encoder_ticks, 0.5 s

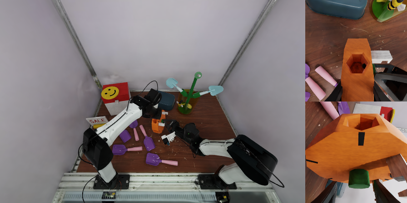R joints 39 91 26 53 -8 -100, 313 -24 133, 67 71 -23, 5 27 96, 56. L joints -36 101 96 -58 4 -22, 339 39 193, 30 -33 -89, -31 -92 24, 42. Camera -49 63 800, 64 1 -77, 0 -100 -1
2489,3079,2343,2649,1954,911,56,1639,3198,3135,1393,2094,1798,42

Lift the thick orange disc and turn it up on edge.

2491,3090,2359,2658,1955,911,56,1639,3200,3132,1393,2097,1798,0
